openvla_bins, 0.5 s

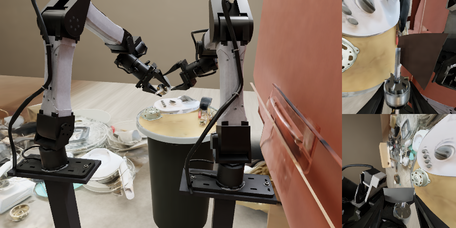R -4 -129 976, -84 34 43, 47 84 25, 59. L -30 -92 929, 77 60 20, 63 -69 -35, 42. Camera 404, 0 -92 -38

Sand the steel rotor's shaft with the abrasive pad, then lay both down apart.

119 141 112 124 128 137 51 128 128 128 128 128 127 1
